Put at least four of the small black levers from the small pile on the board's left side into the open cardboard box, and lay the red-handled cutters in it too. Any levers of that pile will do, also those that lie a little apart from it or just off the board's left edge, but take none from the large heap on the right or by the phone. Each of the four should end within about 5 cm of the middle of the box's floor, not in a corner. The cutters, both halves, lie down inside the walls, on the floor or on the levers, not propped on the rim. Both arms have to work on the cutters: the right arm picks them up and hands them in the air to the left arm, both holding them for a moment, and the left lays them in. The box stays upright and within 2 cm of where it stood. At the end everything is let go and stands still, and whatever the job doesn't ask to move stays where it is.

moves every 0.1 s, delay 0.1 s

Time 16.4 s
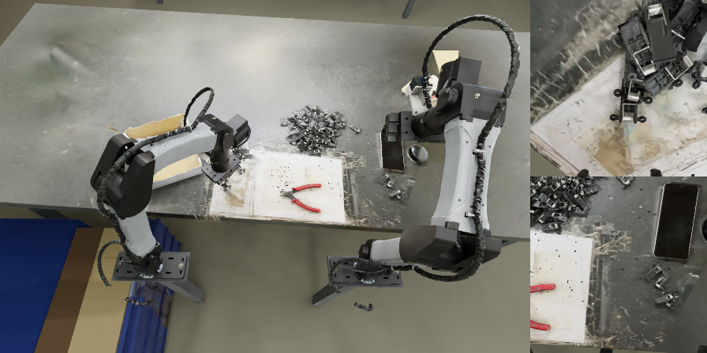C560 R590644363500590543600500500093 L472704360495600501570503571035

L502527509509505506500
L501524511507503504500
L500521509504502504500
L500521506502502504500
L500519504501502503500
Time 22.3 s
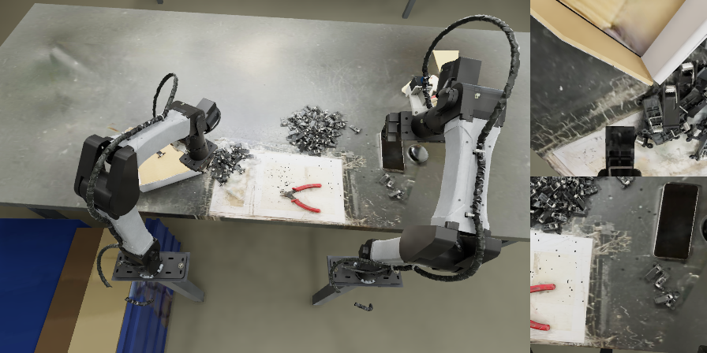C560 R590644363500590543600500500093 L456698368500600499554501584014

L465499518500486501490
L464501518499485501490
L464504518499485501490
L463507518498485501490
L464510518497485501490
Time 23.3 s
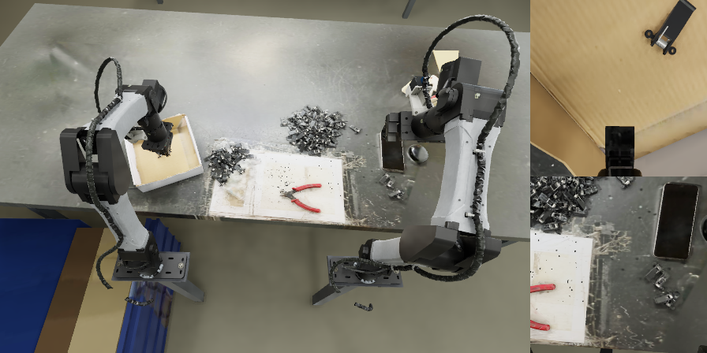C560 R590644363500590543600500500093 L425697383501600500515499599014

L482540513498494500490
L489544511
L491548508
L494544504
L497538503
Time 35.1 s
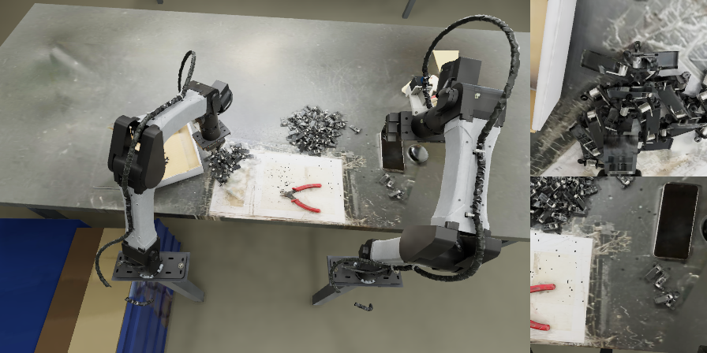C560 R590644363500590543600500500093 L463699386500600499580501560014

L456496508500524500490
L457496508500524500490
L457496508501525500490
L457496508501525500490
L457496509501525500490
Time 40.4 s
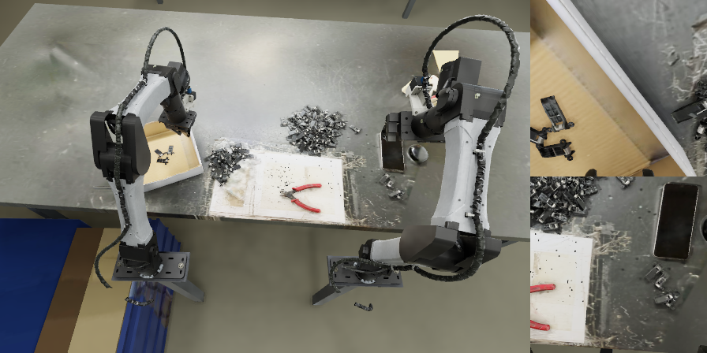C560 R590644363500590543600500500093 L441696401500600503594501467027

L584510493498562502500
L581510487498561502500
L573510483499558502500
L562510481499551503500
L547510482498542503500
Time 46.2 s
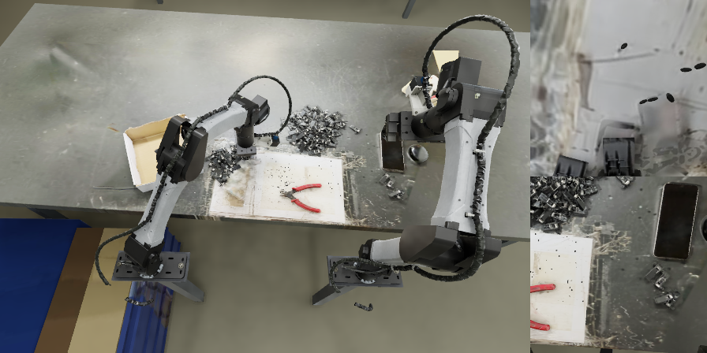C560 R590644363500590543600500500093 L490719394499600500513500401014

L501467500
L494458497
L490455497
L491463496
L494468497
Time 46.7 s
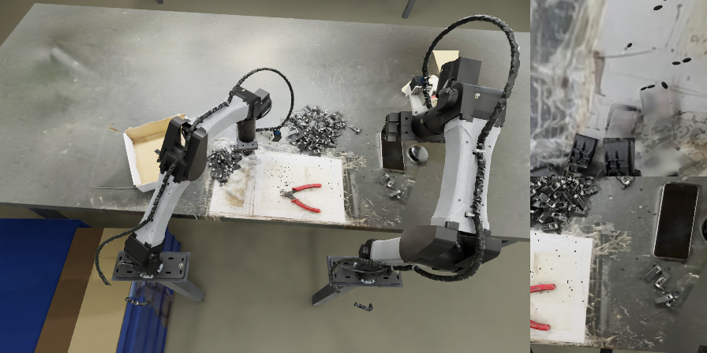C560 R590644363500590543600500500093 L490713395498600498513498401014

L496472500504500499490
L498472502505500498490
L499475504505500497490
L499482504504500498490
L498493503
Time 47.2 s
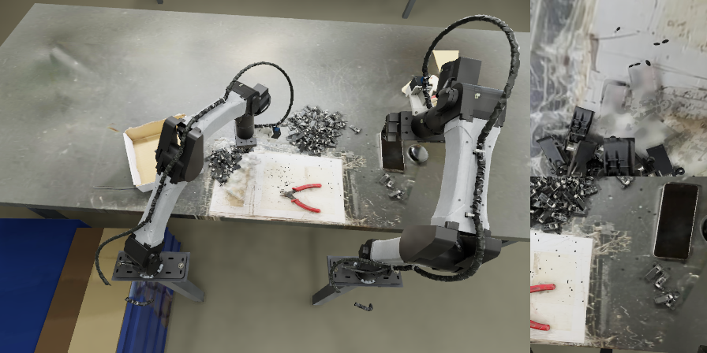C560 R590644363500590543600500500093 L490706394499600499513499401014

L498502502
L499504501
L500504501
L500504501
L500504500
L500504500
L500504500
L500504500
L500504500
L500504500
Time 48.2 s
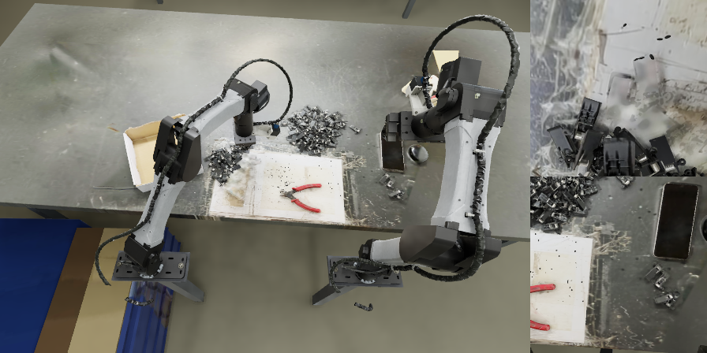C560 R590644363500590543600500500093 L489705395499600501513501401014

L500504499
L500504499
L499504499
R496507500501494500500 L491499498499495501490
R492514501503488500500 L482495497499490501490
R486523501505481501491 L471487497500482501490
R483524503508476501491 L466475500502477499490
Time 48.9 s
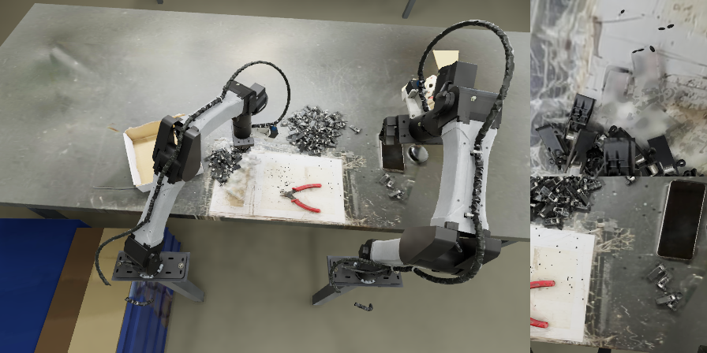C560 R589648363497591542600500506091 L486708393497600497517498401014

R481523506510473501490 L465465502505473498490
R480522508512471501494 L467464503506472497490
R480522509512470502492 L467472500505472498490
R480522509512469503494 L468480499504472498490
R479522509512469504492 L468485499503472499490
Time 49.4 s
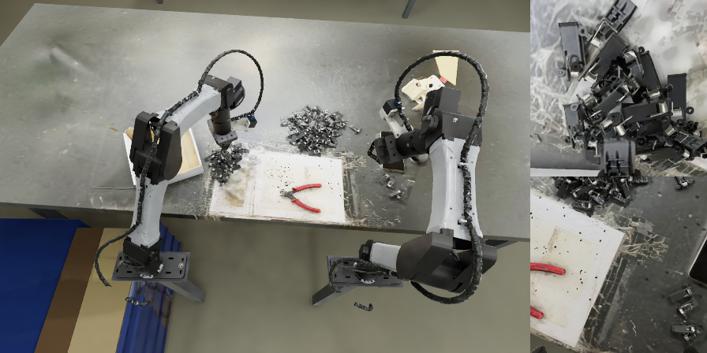C560 R583661362481588544593502536077 L470702393497600497546499411014

R478523507512469504494 L469486500504471499490
R477523506511469505491 L470486501505471498490
R477524506511469506494 L469486500505471498490
R477525506510469507492 L469485501505472499490
R477528504509469507494 L470486502505472499490
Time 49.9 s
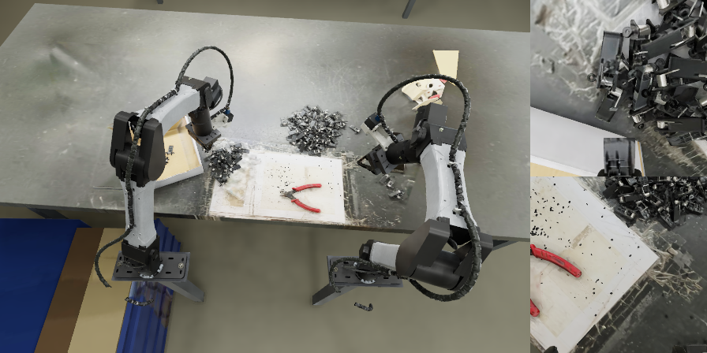C560 R576672363462583541575501566064 L455702391497600495574499432014

R477527503508469508492 L470487501505472499490
R477527502508469508494 L469488500504471499490
R476527500508469509492 L468487500504471499490
R475527498507469509494 L468487500505471499490
R475527497506469510492 L468489499505472499490
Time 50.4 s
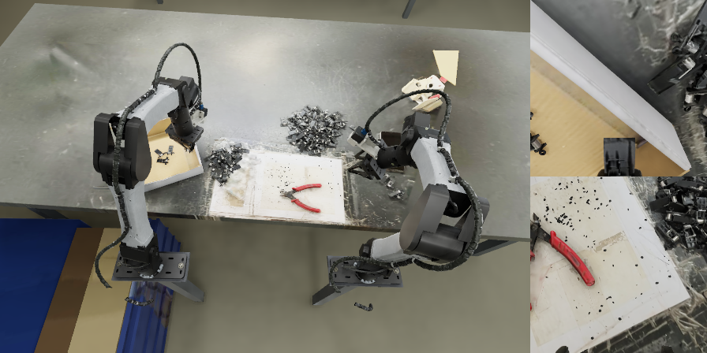C560 R570685365444578529547501588051 L441701390498600495592500461014

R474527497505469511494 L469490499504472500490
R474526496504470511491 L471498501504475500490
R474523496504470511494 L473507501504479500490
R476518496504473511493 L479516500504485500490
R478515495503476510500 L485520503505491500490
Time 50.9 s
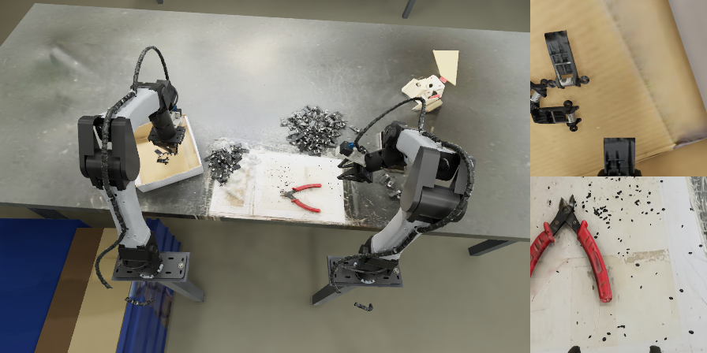C560 R563699366431572508512501599039 L428705388498600494600501491014

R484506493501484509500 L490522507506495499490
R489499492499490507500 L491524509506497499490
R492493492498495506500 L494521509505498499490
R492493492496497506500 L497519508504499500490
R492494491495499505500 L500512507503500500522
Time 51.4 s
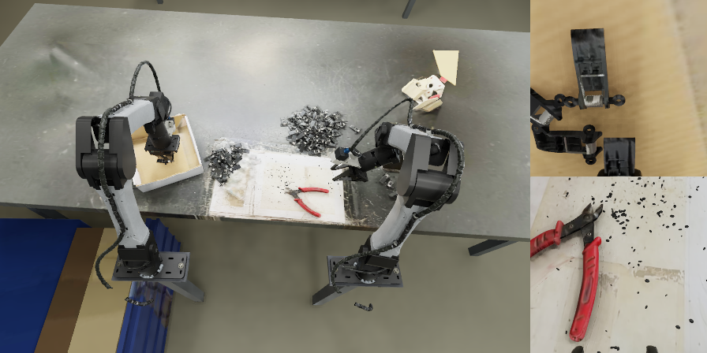C560 R561703367428569500495495600036 L423714387499600497600501498014

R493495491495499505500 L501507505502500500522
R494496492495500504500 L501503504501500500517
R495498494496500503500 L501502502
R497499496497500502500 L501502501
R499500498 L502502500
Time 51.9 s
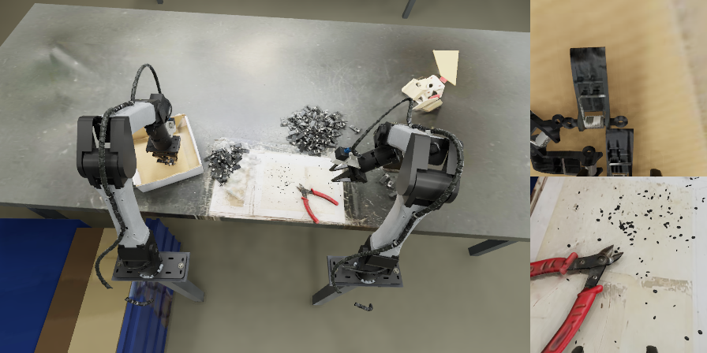C560 R559701365425566497494498600036 L423716388499600499600501498035

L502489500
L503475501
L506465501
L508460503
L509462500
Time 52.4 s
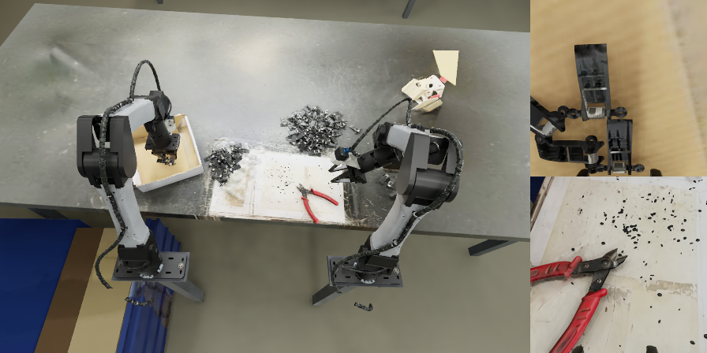C560 R558701364424565496494500600036 L423713389499600497600501498035

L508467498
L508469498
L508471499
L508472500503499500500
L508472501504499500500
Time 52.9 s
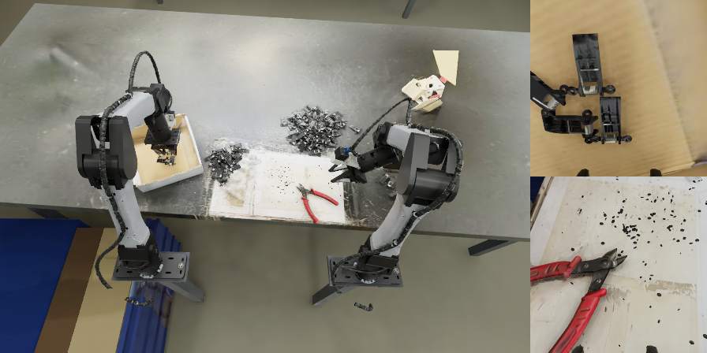C560 R558701364424565496494500600036 L425707389499600495600501497035

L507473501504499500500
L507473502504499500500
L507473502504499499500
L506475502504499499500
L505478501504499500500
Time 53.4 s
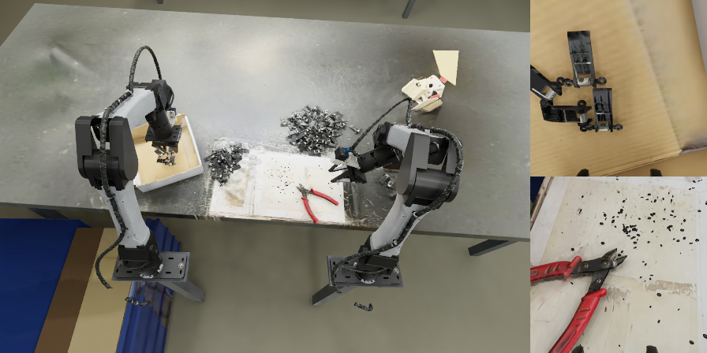C560 R558701364424565496494500600036 L426703389498600495600501497035

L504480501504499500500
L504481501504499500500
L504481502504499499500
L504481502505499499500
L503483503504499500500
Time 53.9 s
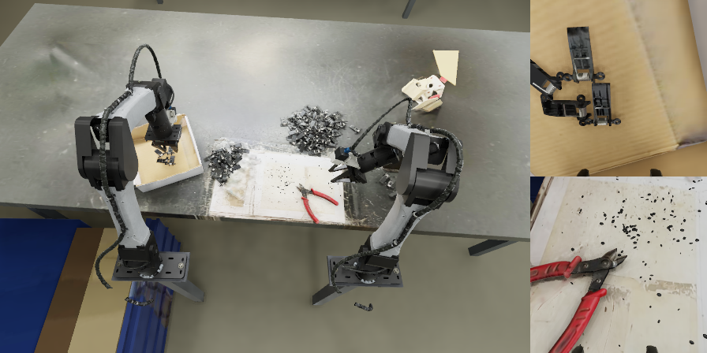C560 R558701364424565496494500600036 L427701388498600496600501497035

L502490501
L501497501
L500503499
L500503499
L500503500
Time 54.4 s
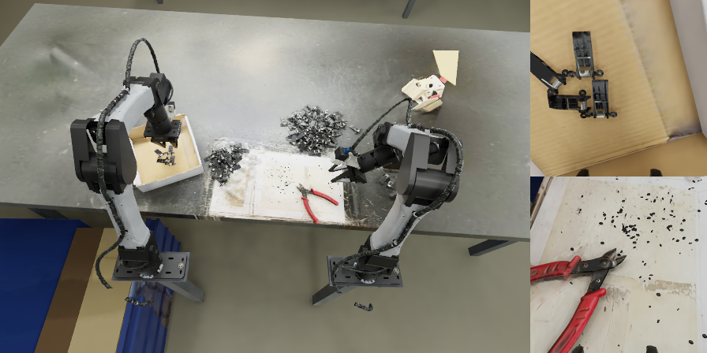C560 R558701364424565496494500600036 L428697389499600499600501498035

L500503500
L500503500
L500503500
L500503500
L500503500
L500503500
R501502496500505500500 L500503500
R503504491500511500500 L500503500
R504506484500518500500 L500503500
R506502483501523500500 L500502500
R507500487503526500500 L500502500
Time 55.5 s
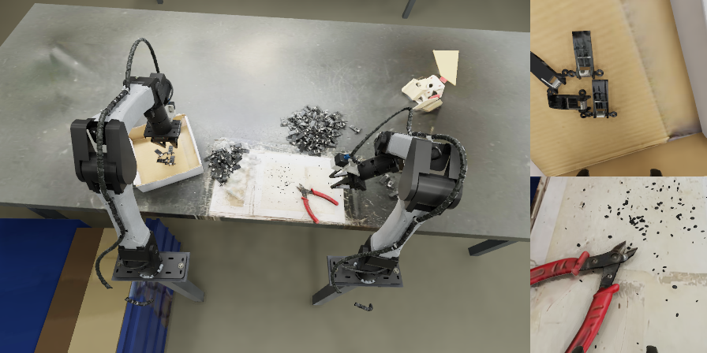C560 R559704359425566501503501600036 L428697389499600499600501498035

R507501490503528501500
R507503490502529502500
R507503491502529503500
R507502492503529503500
R507502492503528503500
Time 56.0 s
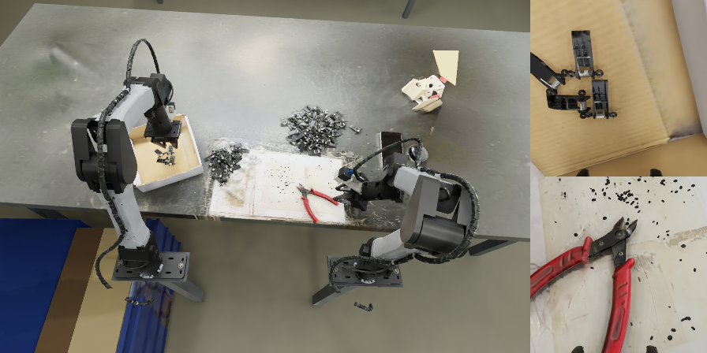C560 R562707350431568526535500594036 L428698389499600499600501498035

R505508495502525502500
R503513499502521502500
R503513503501516501500
R502512508502511501500
R501508511503507500500
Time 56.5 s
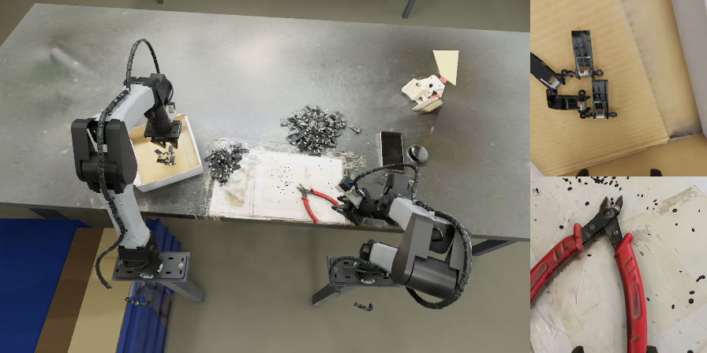C560 R562712346439567542558502581036 L428698389499600499600501498035

R499508511503504500500
R498508508503503499500
R498508507503502499500
R498508506503502499500
R498508506503502500500
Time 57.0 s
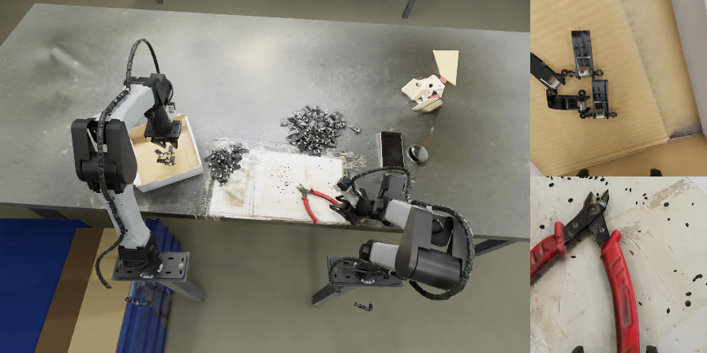C560 R562715348440567544561502579036 L428698389499600499600501498035

R499506505503502500500
R500502505503502500500
R500500504503501499500
R499500503
R499500501
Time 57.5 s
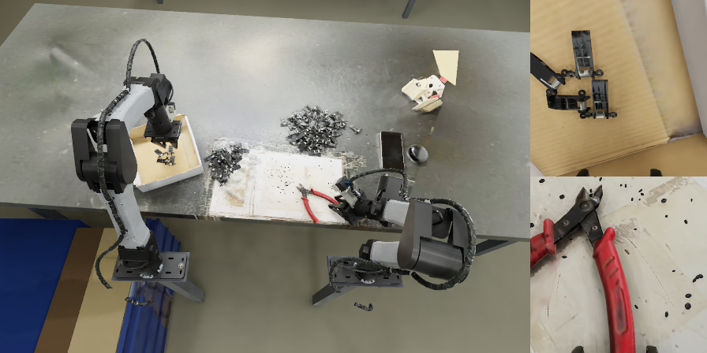C560 R561717349441567545562501579036 L428698389499600499600501498035

hold
hold
hold
hold
hold
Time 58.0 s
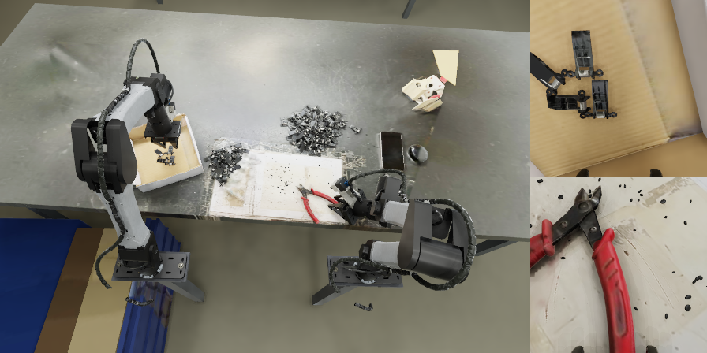C560 R561717349441566546562500578036 L428698389499600499600501498035

hold
hold
R500500500501500500464
R500500500500500500464
R500500500500500500484
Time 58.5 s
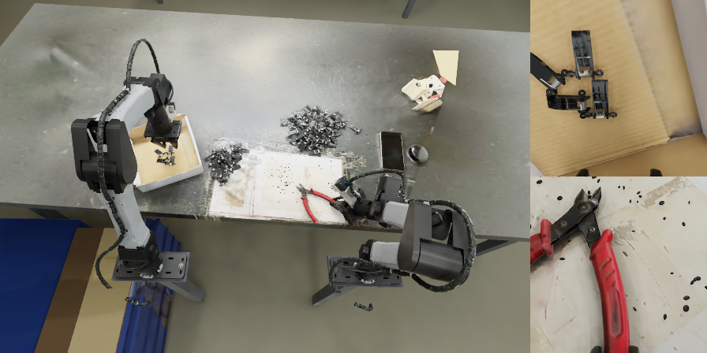C560 R561717349442566547562499578016 L428698389499600499600501498035

R500500500500500500484
R500500500500500500484
R499486500 L507496496500498500500
R497473501 L515492492500496500500
R488464505 L522488489500493500500
R480463509499499502490 L524484485500491500500
R471473509495499502490 L523480483501490500500
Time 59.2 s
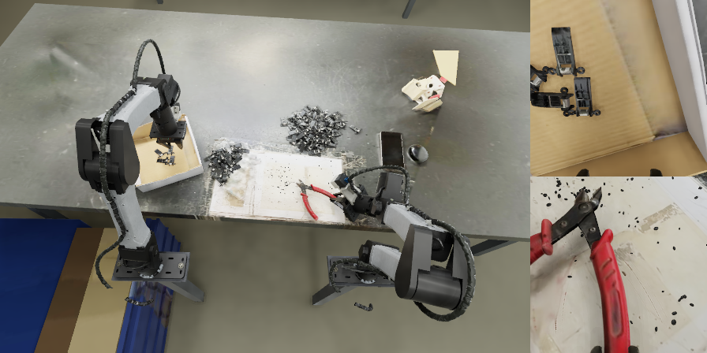C560 R559709350442565549560495580016 L433698388498600498600502500035

R468480512494501502490 L522477482502489499500
R466482517496502501490 L522475482502488499500
R467481523499504501490 L522476482501488499500
R467480528501504501490 L523478482501488500500
R466478531503505502490 L523478482501488500500
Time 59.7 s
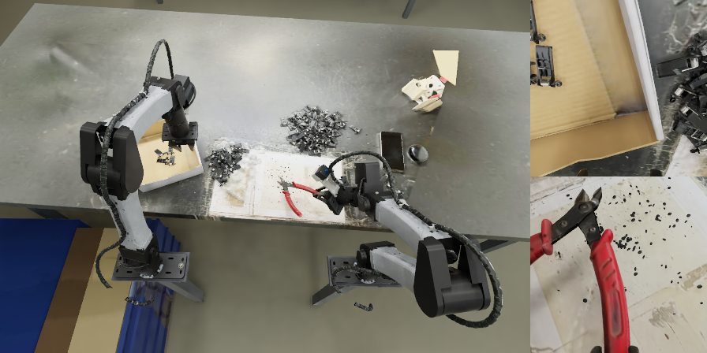C560 R545704351438568540554501584016 L442694383498600498600502508035

R464478533504504502490 L524476483502487499500
R462478533505504502490 L524474484503487499500
R461480534505503502490 L524474486503487499500
R460481534506503503490 L524475486504488499500
R459482533506503503490 L524477486503488499500
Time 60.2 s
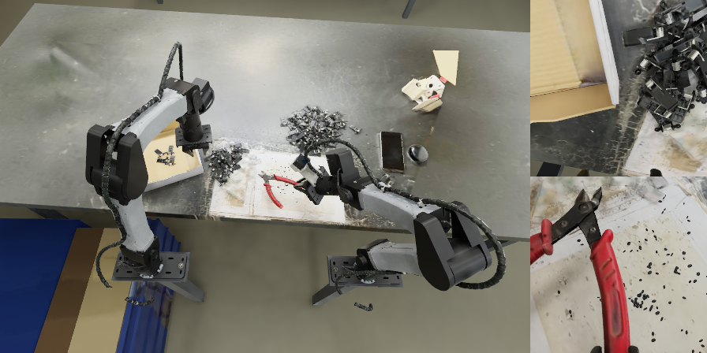C560 R529702357438570536553502585016 L454690377497600496598503518035

R457483533506502503490 L524478484503487498500
R456483533506502503490 L525478485503487498500
R456483533506502504490 L525479485503487498500
R469484526506502504490 L516480490503490498500
R472485524506502504490 L513482491503491498500
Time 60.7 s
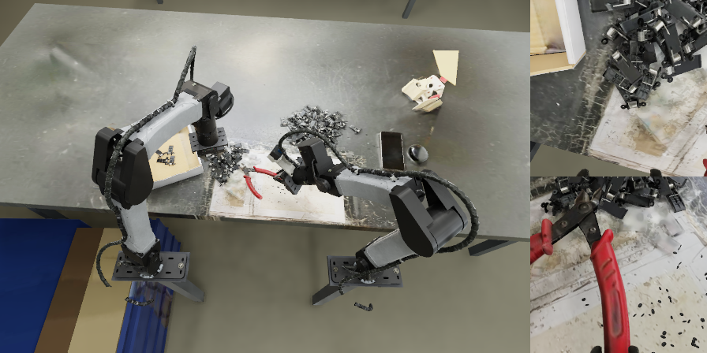C560 R514701364438571535551502586016 L464688372497600496596504527035

R473486523506501503490 L512484491502491498500
R470486523505501503490 L512484491502492498500
R476486521505501504490 L510484493502494498500
R480487519505501504490 L509485493502494498500
R482488518505501504490 L507486494502494499500
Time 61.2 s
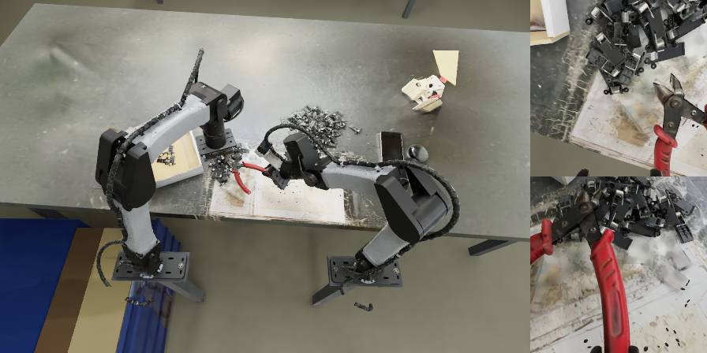C560 R505700368438570535550501586016 L471686369498600497594503534035

R481488517505501503490 L506487494502495499500
R481487516505501503490 L506488494501496499500
R483487516505501504490 L504488495501496499500
R484488516505501504490 L504489496501496499500
R485489516504501503490 L504490496501496499500
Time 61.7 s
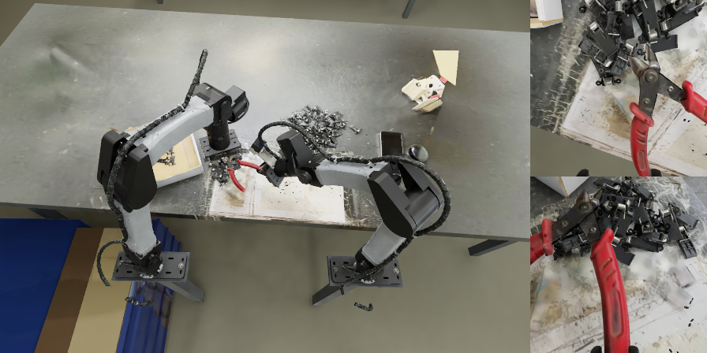C560 R501700370438570535550501587016 L473685367498600498593502537035

R484488515505500503490 L504490496501497499500
R486487514505500503490 L502491497501497499500
R490489512504501503490 L500491498
R493491511504501503490 L499491498
R493491511504501503490 L499491498
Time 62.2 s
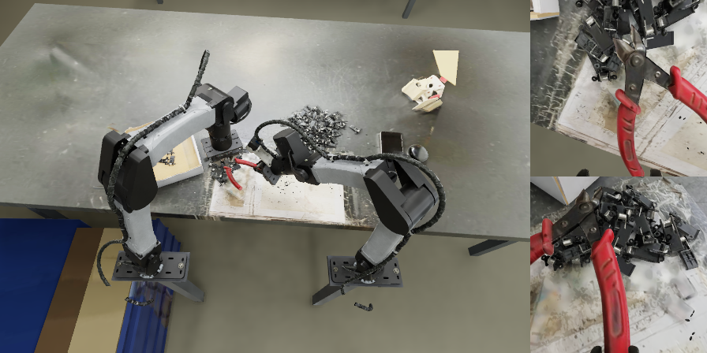C560 R498699371437569535550501587016 L475685366499600498592502539035

R493492511504501503490 L499491498
R493491511504501503490 L499492499
R494491510504501503490 L500493499
R495491508503501502490 L500494499
R497494505 L500495499
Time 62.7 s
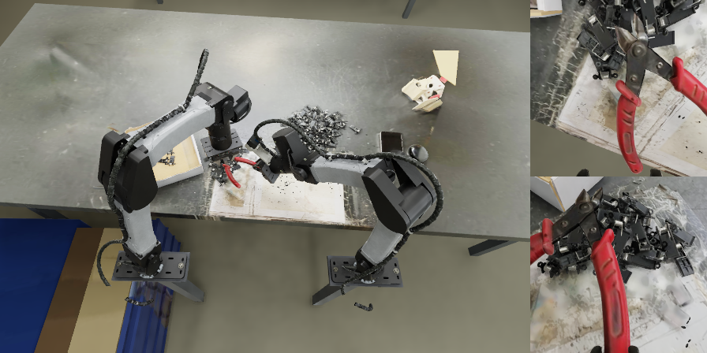C560 R497698373437568537550500587016 L475684366499600498591502541035

R499498502 L500496499
L500497500
R501502499
R501502499
R500502499
